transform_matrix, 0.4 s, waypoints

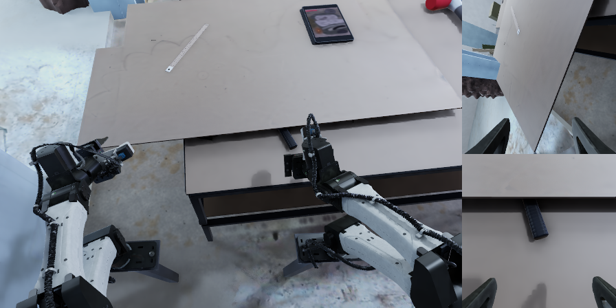R 256 -240 88, 73 2 -69, 7 -100 4, 94. L 271 319 153, 83 -20 -52, -55 -38 -74, 62. Camera -129 -13 844, 47 -1 -88, -4 -100 -1
right matrix: 0.683 0.067 0.727 0.256 0.078 -0.997 0.018 -0.240 0.726 0.044 -0.686 0.088; gripper: 0.094
left matrix: 0.049 -0.553 0.832 0.271 -0.905 -0.377 -0.198 0.319 0.423 -0.743 -0.519 0.153; gripper: 0.062

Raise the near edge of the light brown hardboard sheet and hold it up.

right matrix: 0.552 -0.001 0.834 0.276 0.006 -1.000 -0.005 -0.231 0.834 0.007 -0.552 0.090
left matrix: -0.438 -0.357 0.825 0.284 -0.893 0.064 -0.446 0.297 0.107 -0.932 -0.346 0.118; gripper: 0.053
